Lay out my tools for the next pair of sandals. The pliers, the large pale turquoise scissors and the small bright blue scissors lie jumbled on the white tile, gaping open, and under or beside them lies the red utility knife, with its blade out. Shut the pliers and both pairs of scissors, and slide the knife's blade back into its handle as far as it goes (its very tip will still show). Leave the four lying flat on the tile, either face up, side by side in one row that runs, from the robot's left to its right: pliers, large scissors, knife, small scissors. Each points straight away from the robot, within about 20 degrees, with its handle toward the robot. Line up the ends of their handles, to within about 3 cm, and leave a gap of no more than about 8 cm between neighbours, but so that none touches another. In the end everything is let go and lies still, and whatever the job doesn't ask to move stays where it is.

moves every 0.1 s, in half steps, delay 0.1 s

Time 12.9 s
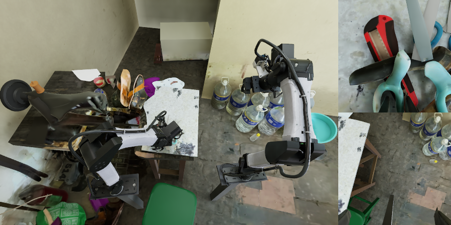C556 R590648379494587548599501511092 L487719354495588547600505502016

hold
hold
hold
hold
L502498501501498498483
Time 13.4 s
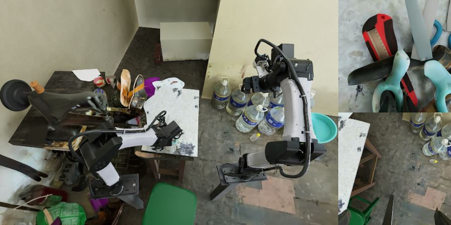C556 R590648379494587548599501511092 L487719354496589546600504501016

L502498501501498498483
L500498500501498498490
L500498500501498498490
L500498500501498498490
hold
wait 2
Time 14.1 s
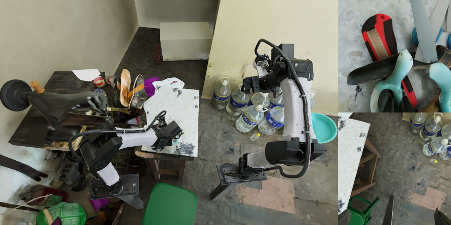C556 R590648379494587548599501511092 L487719354496589546600504501010

hold
L502468504508500491490
L507440507514500483490
L511414509519500474490
L511404509522500474490
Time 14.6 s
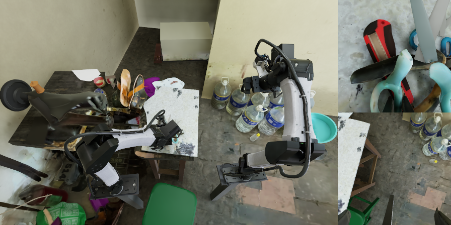C556 R590648379494587548599501511092 L488714355500587550600498502010

L508408510519500474490
L506410509518500476490
L500434536504498493490
L497456563491496511490
L504472560490498512490
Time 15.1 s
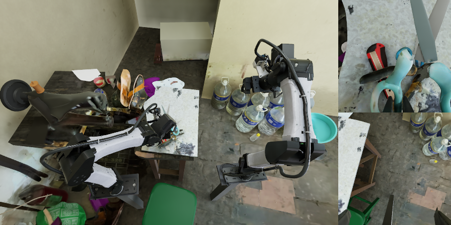C556 R590648379494587548599501511092 L489699358509582557599486504010

L510490561484502518490
L505496565477502524490
L509494559485502516491
L507494562484502518491
L504494567477502524491
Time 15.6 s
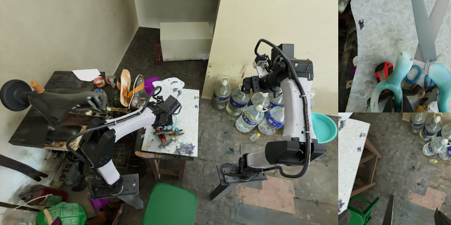C556 R590648379494587548599501511092 L488698371494589546599501510010

L507494562485502516491
L505502565484502518490
L501500568479502525491
L504500563486502517491
L501522560489502517491
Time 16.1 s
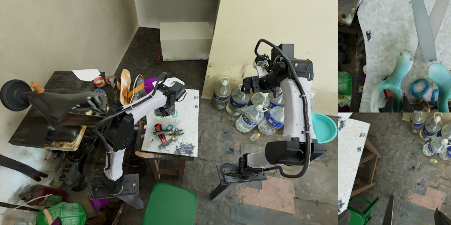C556 R590648379494587548599501511092 L488699384479593531598518512010

L497530555488502518491
L497538563488500518491
L493546548492502516491
L493542533498504511491
L496530521500504507491
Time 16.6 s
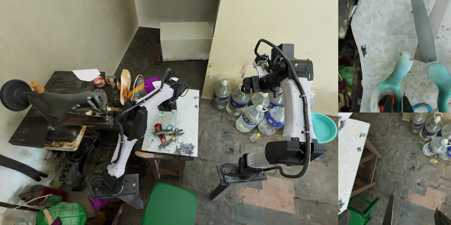C556 R590648379494587548599501511092 L488709393469593521595529511010

L497524519501504506491
L495526516498504506491
L495524516498504506491
L493520514499504504491
L496518514
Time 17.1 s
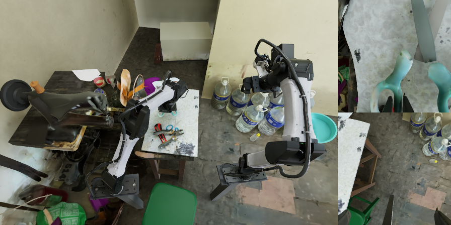C556 R590648379494587548599501511092 L488713395469593521595529511010

L494518513501502506491
L493522507497502508491
L491522506497502508491
L493514507498502506491
L495504508
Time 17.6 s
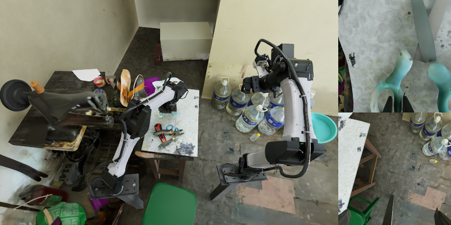C556 R590648379494587548599501511092 L488716396468593521595530511010

L495502508
L496502507
L497502508
L497502508
L497500505
L498498503
hold
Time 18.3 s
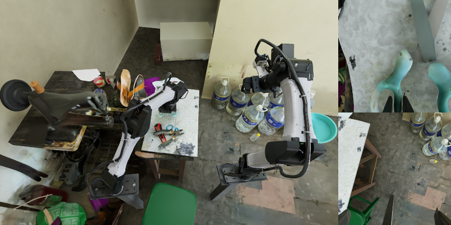C556 R590648379494587548599501511092 L487716397467592521594531510010

hold
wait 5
L497510505
L492518509
L489524510499498502491
L489524510
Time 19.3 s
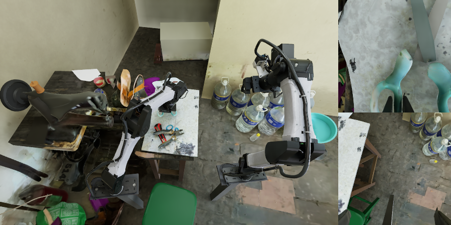C556 R590648379494587548599501511092 L487717398467592522594532510010

L491522506500496500491
L495518504
L494520501
L495524497
L493528493
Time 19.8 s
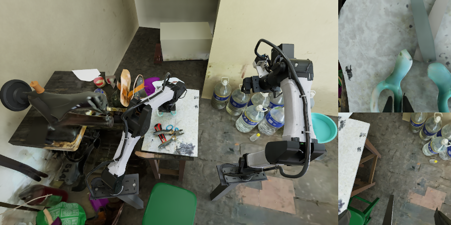C556 R590648379494587548599501511092 L486720400468592523595530512010

L489526491
L490522489
L492518490
L492516490
L493516493
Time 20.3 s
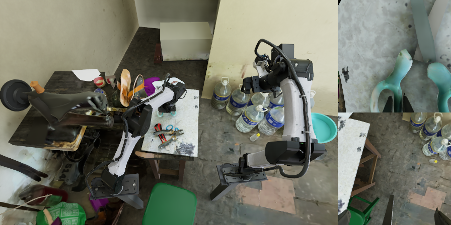C556 R590648379494587548599501511092 L486721400467592523594531512010

L492516490
L493512493
L496506495
hold
hold
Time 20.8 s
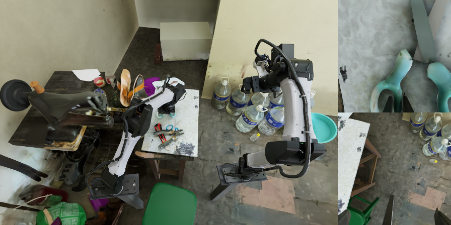C556 R590648379494587548599501511092 L485723399466592521594532512010

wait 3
L500498500500500500517
L500498500500500500517
L500498500500500500513
hold
hold
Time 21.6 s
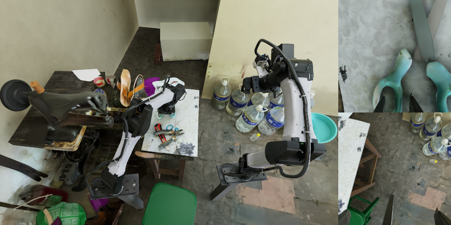C556 R590648379494587548599501511092 L485723399466592521594532512025

hold
L504472505505500496500
L507446512512500493500
L510418514518500488500
L512390518523500484500
L513374542523502479514
L513380564518504476514
L515428576515504474512
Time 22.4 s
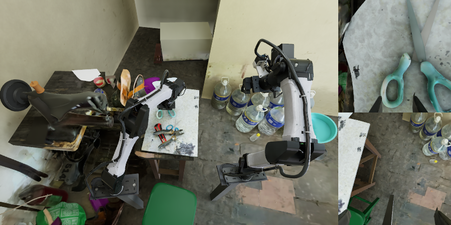C556 R590648379494587548599501511092 L486709405472592529596524515038

L518478574510508473506
L519530551499512480500
L521546533494514484500
L522536524497512486500
L522522521499510487500
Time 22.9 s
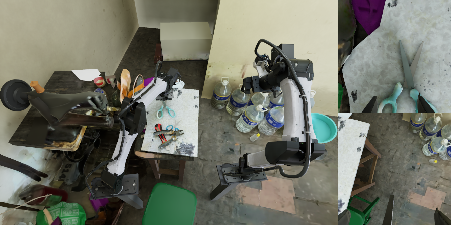C556 R590648379494587548599501511092 L487709416483592534598512516044

L517520514499510490500
L516524513498508492500
L512522508497508493500
L509528504494508494500
L508530505494508494500
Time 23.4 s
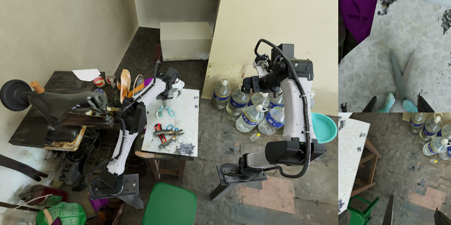C556 R590648379494587548599501511092 L488711419488592537599507515044

L508532503494508494500
L508528498493508496500
L508524495492508497500
L509518494494506498500
L508516495494506498500
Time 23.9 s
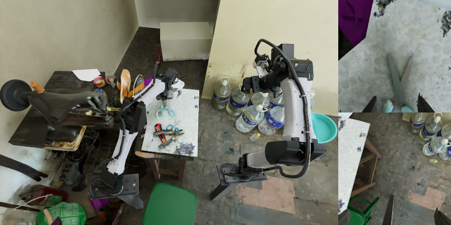C556 R590648379494587548599501511092 L488713421490592537599505514044

L508512495495506497500
L508512495495506497500
L507508497497506498500
L504508498
L503506499
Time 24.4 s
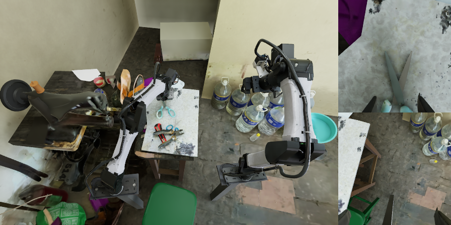C556 R590648379494587548599501511092 L489714420492593536599504512044

hold
hold
hold
hold
hold
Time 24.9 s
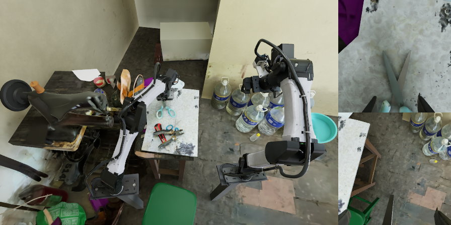C556 R590648379494587548599501511092 L490715420492593535599504511044

hold
L497516498500498500500
L495528497498496499500
L494524494
L496516499
L497516501
L498518499
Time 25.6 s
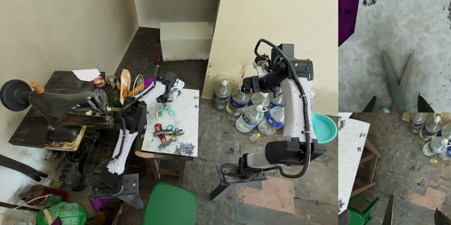C556 R590648379494587548599501511092 L489720420492593535599504511044

L498516499
L500516500
L500516500
L501516503
L502516504
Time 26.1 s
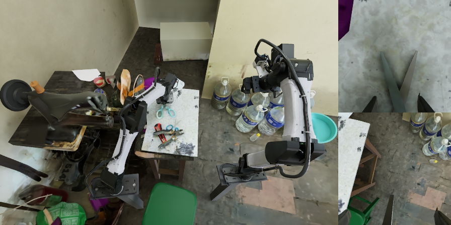C556 R590648379494587548599501511092 L489723420492593535599504511044

L501508506
L503500507
L503496507
L503496507
L503496507
L503496507
L503496507
L503496507
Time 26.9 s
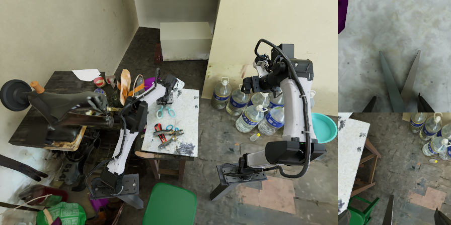C556 R590648379494587548599501511092 L488725420492594534599505511044

L502496504
L503496502
L502496501
L502496501
hold
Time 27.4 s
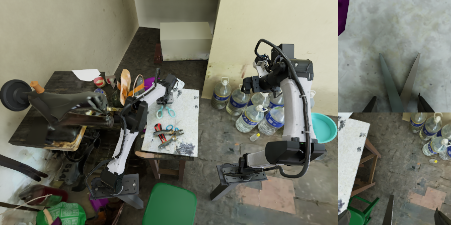C556 R590648379494587548599501511092 L489725420492594534599504512044

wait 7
L502498501500500500460
L502498501500500500460
L500498500500500500479
L498504496499500502488
L498504496499500502488
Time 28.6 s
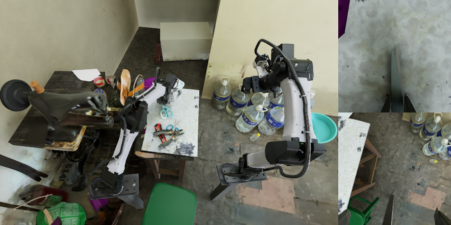C556 R590648379494587548599501511092 L489724421493593535599503512013

L498504496499500502488
L498504496
L498504496
L498504496
L498504496
L498504496
L498504496
L498504496
L498502496
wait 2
L498480499
L498460499
L509464501501504503490
L521468509504508501490
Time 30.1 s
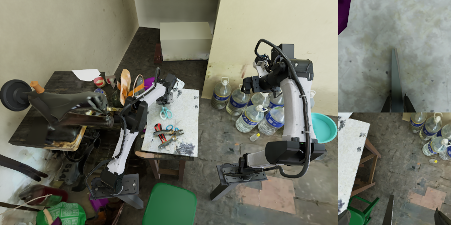C556 R590648379494587548599501511092 L488724419491594532599506512013

L527474518507510500490
L523488513506508499490
L520498510506508499490
L517502511506506499490
L512510508
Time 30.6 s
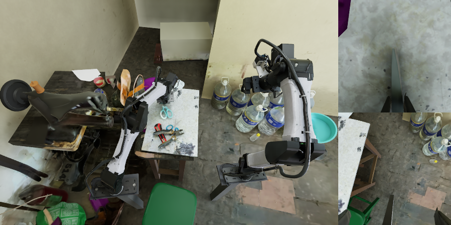C556 R590648379494587548599501511092 L489723420491594533599506511013

L509512504
L508510503
L509504504
L509502504
L509500504
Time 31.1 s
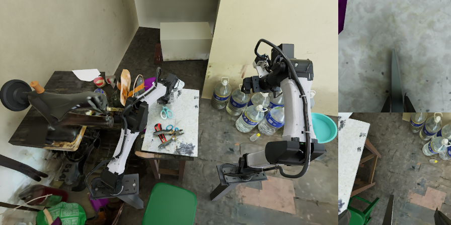C556 R590648379494587548599501511092 L489724420491594533599505511013

L508500503
L507498504
L505498503
L502498504
L502498504
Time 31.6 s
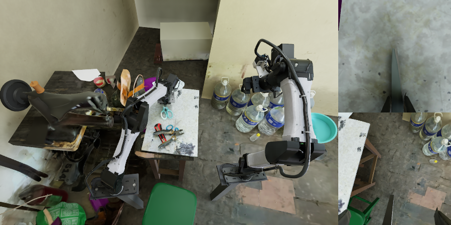C556 R590648379494587548599501511092 L490724420491594534599506509013

L502498504
L502496504
L502498504
L502496501
hold
hold
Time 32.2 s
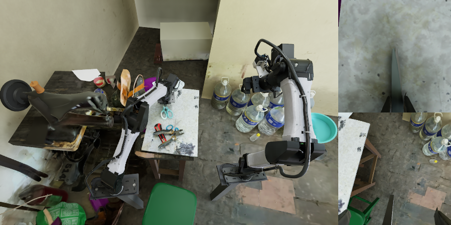C556 R590648379494587548599501511092 L490724420492594534599506509013

L502498501500500500517
L502498501500500500517
L500498500500500500513
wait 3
L501468503505500496500
L505438508510500495500
L505410510515500491500
L507382514520500487500
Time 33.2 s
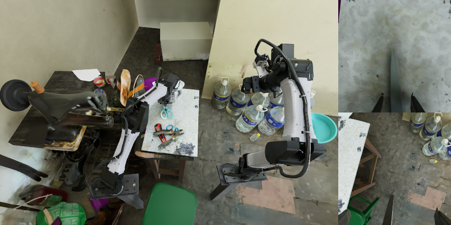C556 R590648379494587548599501511092 L491724421492594534599506509028

L512376486515514491514
L513388454507530497514
L515414426496542502520
L518438414490550505514
L516450410488554504519
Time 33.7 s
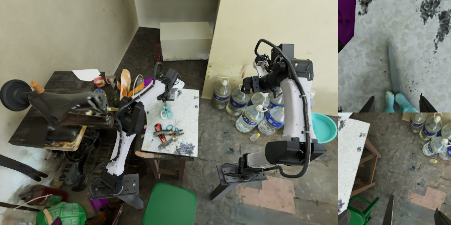C556 R590648379494587548599501511092 L492709415497592538600505496051

L513452411488554504513
L513450411492556502520
L515454412493556500514
L516464410493556500513
L517472411492556497507
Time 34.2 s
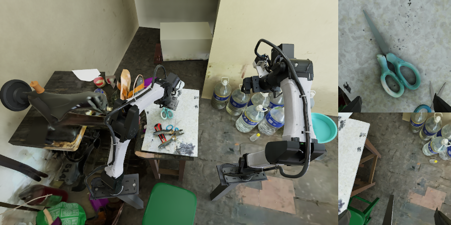C556 R590648379494587548599501511092 L494705398502596529593509463082

L517482411492558497500
L516486413493558496500
L516494413494558494500
L517500411495558492500
L517502416495554492500
